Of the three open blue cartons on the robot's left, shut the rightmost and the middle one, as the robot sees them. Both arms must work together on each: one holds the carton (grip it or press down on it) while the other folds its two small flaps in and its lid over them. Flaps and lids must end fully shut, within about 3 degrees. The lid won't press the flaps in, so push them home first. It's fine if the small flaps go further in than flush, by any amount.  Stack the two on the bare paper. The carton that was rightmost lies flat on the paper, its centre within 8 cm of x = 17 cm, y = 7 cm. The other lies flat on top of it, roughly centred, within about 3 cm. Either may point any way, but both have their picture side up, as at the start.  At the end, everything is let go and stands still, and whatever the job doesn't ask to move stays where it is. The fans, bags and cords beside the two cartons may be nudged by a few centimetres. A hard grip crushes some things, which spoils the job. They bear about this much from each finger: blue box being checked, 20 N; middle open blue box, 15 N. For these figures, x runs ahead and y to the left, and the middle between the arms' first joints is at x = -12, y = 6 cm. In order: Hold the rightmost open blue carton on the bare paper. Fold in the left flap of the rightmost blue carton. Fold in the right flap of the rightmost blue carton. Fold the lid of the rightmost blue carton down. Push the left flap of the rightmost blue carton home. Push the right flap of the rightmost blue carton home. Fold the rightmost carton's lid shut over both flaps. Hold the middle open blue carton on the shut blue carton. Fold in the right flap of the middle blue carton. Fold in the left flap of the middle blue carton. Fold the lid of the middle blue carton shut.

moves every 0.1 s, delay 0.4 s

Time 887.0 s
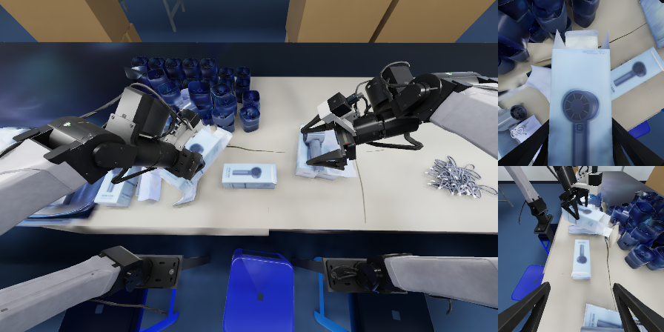C562 R532585305414551503503500600091 L462602307528588539581500442070

L538484493501531499500
L538485492501531499500
L538485491500531498500
L537486490500530498500
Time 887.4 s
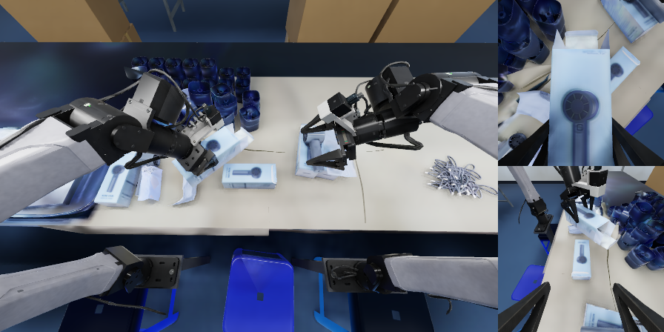C562 R532585305414551503503500600091 L473599309539587530562500422070

L526489489500522499500
L523490486499521499500
L521490486499520499500
L523490488499519499500
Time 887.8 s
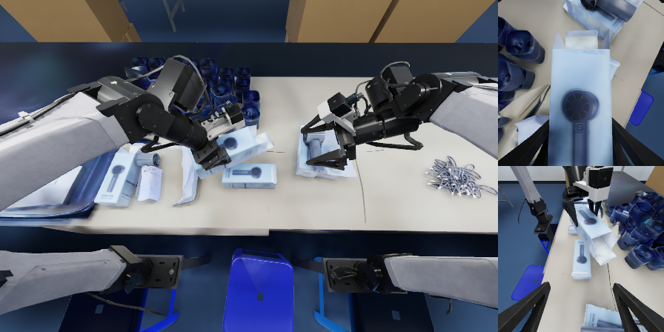C562 R532585305414551503503500600091 L483597310545587520541500409070

L518492487499515499500
L514492486498513499500
L512491486498511499500
L513491488498511499500
